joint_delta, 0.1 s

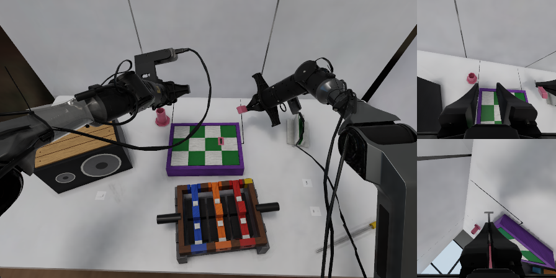R joints 6 136 -114 38 53 45, 546 -141 93, 31 54 -78, -75 -37 -55, 3. L joints -28 109 -84 38 28 -63, 497 112 191, 73 -10 -67, 4 -98 19, 36. Camera 3 -16 637, 61 1 -79, 1 -100 0

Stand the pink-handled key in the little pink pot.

R492493520532510533497 L466530469520484467499
